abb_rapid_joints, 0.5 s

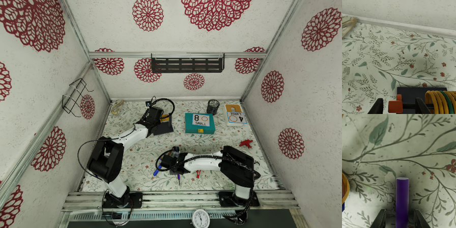R joints 68 109 64 -39 14 64, 167 12 14, 30 3 -95, 8 -100 0, 32. L joints -26 97 65 -11 -30 -26, 442 178 171, 80 17 -57, 22 -98 1, 37. Camera -127 54 885, 64 -1 -77, -1 -100 0
T_ROB_R: MoveAbsJ [68.5,109.4,64.0,-38.7,14.4,63.9], vmax, fine, tool0;
T_ROB_R: g_MoveTo 32.3;
T_ROB_L: MoveAbsJ [-26.4,97.1,64.8,-10.9,-30.4,-26.4], vmax, fine, tool0;
T_ROB_L: g_MoveTo 36.5;

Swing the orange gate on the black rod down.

T_ROB_R: MoveAbsJ [68.2,109.3,62.8,-38.3,13.6,63.7], vmax, fine, tool0;
T_ROB_R: g_MoveTo 26.6;
T_ROB_L: MoveAbsJ [-26.1,97.5,65.4,-11.9,-31.1,-26.4], vmax, fine, tool0;
T_ROB_L: g_MoveTo 10.8;
